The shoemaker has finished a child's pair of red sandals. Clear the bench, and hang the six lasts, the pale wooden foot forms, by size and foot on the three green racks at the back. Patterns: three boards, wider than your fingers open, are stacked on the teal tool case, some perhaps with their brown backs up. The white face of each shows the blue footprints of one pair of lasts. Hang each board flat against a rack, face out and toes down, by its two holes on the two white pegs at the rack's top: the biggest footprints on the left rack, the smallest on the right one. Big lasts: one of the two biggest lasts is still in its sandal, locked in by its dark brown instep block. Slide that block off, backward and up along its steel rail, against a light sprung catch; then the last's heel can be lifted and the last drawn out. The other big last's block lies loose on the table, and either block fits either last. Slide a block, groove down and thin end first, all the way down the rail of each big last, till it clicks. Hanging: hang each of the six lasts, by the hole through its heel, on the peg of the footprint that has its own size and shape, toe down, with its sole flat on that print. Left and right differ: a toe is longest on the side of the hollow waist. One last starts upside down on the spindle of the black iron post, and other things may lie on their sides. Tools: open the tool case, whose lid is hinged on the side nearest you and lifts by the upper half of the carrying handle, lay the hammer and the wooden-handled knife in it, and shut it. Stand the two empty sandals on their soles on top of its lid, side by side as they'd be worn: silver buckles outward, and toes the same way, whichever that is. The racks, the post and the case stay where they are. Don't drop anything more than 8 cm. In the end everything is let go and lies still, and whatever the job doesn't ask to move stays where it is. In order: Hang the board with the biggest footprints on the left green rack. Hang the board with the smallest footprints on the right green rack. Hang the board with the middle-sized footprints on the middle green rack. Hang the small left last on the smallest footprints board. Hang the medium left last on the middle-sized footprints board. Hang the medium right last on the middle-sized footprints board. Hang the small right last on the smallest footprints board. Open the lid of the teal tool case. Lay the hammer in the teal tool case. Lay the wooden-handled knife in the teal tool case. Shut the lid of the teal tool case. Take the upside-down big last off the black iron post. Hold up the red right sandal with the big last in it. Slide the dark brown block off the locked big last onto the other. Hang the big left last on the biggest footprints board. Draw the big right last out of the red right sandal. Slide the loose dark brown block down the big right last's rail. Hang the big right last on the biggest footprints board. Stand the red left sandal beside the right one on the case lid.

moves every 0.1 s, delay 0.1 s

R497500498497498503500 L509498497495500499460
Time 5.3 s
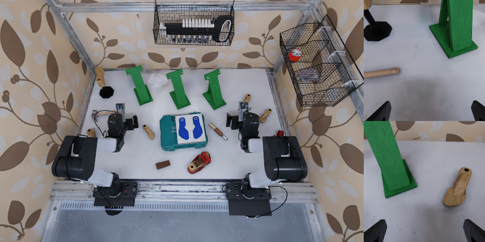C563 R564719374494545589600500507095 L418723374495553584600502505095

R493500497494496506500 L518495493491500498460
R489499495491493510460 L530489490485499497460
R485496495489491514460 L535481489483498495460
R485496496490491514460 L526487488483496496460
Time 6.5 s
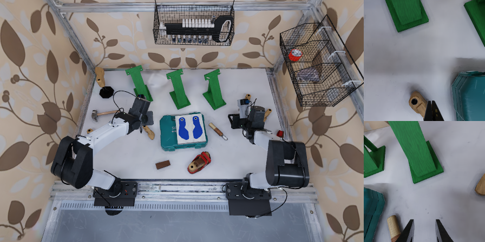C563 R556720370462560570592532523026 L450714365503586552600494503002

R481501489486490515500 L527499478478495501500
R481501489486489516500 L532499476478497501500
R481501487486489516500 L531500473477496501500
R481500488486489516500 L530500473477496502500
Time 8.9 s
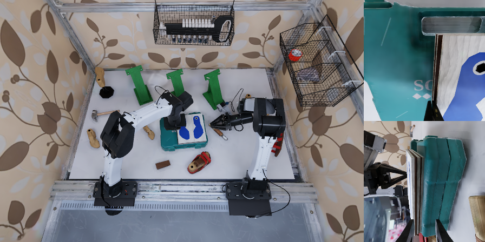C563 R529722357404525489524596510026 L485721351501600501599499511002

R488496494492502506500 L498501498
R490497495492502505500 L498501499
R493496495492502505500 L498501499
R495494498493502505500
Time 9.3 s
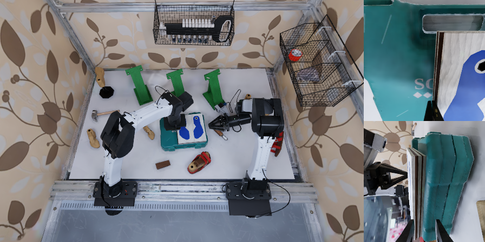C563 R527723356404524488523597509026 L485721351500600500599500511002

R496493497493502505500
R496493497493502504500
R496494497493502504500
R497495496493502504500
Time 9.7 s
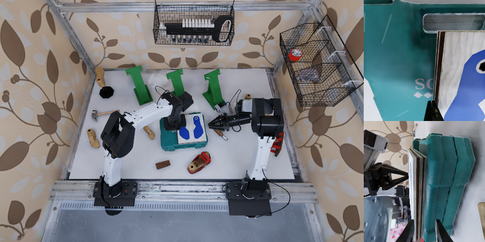C563 R527722356403523489522597508026 L485721351500600500599500511002

R498496496494501503500
R499499496495501502500
R499500497497500500500
hold
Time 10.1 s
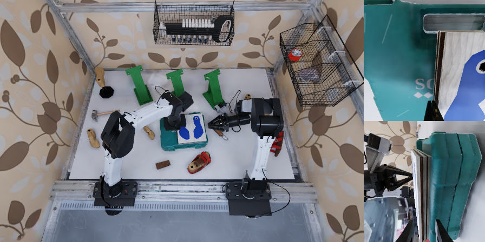C563 R526721355402519489519598503026 L485721351500600500599500511002

hold
hold
hold
hold
L500501500500501500540
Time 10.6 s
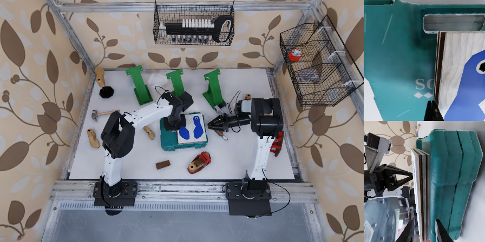C563 R526721355402519489519598502026 L485721351500600500599500511002

L500501500500501500540
L500501500500500499540
L501500500500500499540
L501501500500500499540
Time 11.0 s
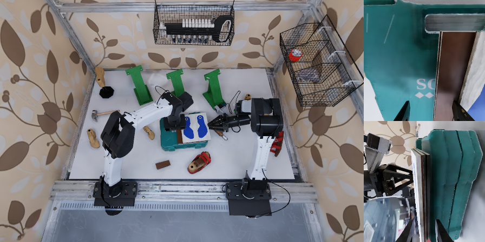C563 R526721355402519489519598502026 L484721351499600500599501511070

L502500500500500499525
L501500500499500499510
L501501500
hold
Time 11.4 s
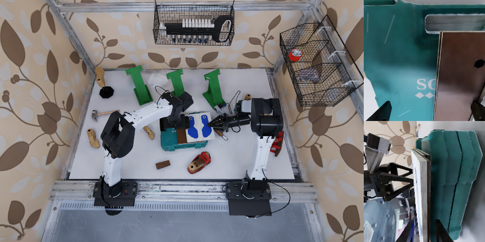C563 R526721355402519489519598502026 L485721351499600500599501511094

L502500499
hold
hold
hold
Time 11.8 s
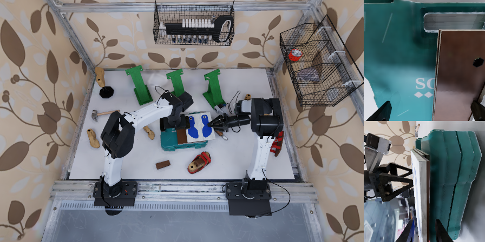C563 R526722355403520489519598502026 L485721350500600500599500511094

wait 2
R504503501499500500500 L496494501
R507508502498500499500 L491488502501501500500
R510506504497500499491 L490483502
R511504506496500500491 L488478503
R507496505497500500495 L489474502
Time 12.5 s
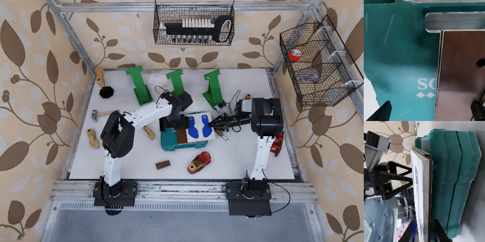C563 R527721356403521488521598504017 L483721350499600498600501509094

R502491501497499501500 L491472501
R497487499 L492472500503499498500
R498487501 L494474500503499498500
R497487501 L497481501503499498500
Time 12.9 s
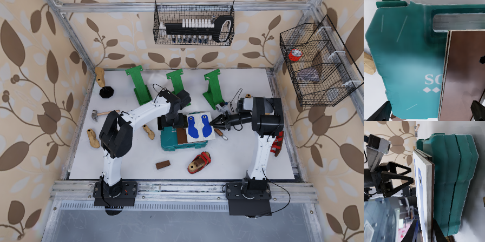C563 R528719356403520488520598501017 L482718350499600498600501509094

R497486501 L500487501
R496487501 L502490501
R496488501 L504492501
R496489501 L505494501502499499500
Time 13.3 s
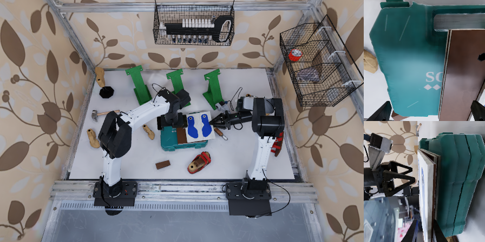C563 R527717356403521488521598503017 L482718350499600498600501509094

R497494501 L504494502
R498497500499501502500 L504494502
R498499500499501502482 L504494502
R498499500499501502482 L503494501
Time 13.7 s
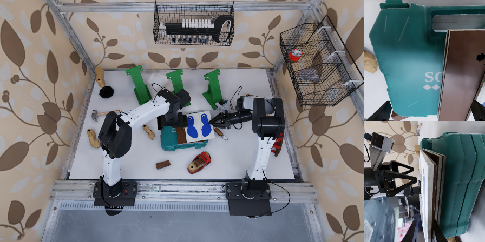C563 R527716356403521487521598502006 L482717351499600498600501509094

R498498501500501502494 L503495501
R499500500499500501494 L503495501
R499501500500500501494 L502495501
L501496502
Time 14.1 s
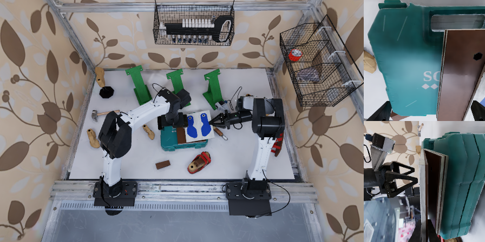C563 R527715356403520488520598502006 L483717351500600499600500510094

L499497501
L499498501
L499498500
L499498500
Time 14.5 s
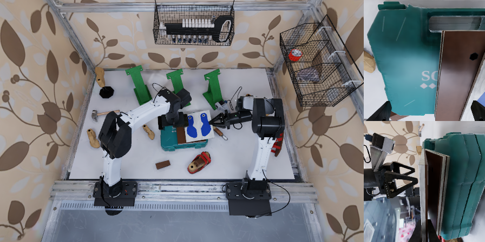C563 R527715356403519488519598502006 L483717351500600499599500511094

L499498500
L499498500
L499498500
L499498500
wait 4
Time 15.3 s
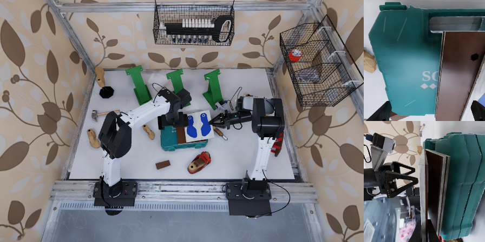C563 R526715356402519488518598502006 L483717351499600499599501511094

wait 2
R504501501500500498495 L499497501500501495500
R507501502501500498495 L498496501500502491500
R510491503 L496493501498505484500
R512480503 L495494501497508479500
R510476502503500498495 L495494502497510476460
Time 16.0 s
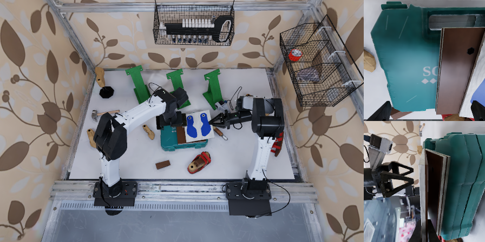C563 R527715356403520487519598503006 L481713351510600499599491509094

R508474502505501500495 L497495501498513474460
R498470500511500503495 L500495499500515473460
R489465501518499505495 L501494499502516472471
R484461502523498506495 L500494499505516471481
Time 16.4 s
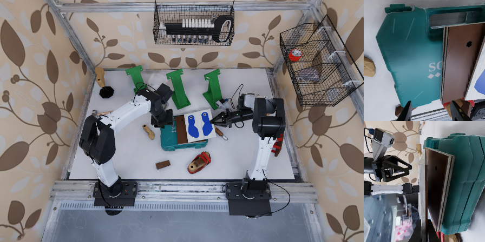C563 R528712356403522486520597510006 L476711350530595495595470501031

R482460502525498507495 L500493500508516471495
R482460503525499508495 L500492501511515471500
R484460506525501509495 L500491502513514471500
R483460507526501510495 L500491503516513471500
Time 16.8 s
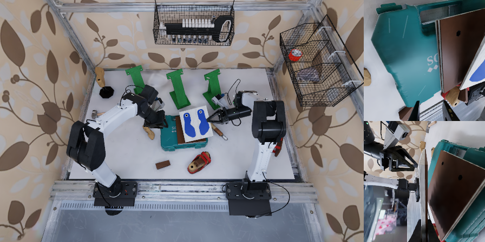C563 R522705356404524485518592534006 L472710349551586496585449490027

R482460508527500510495 L499491503518513472500
R482461508527500511495 L499490504520512473500
R482462508527499511495 L499488505522511473500
R483462508527499512495 L499488505524510474500
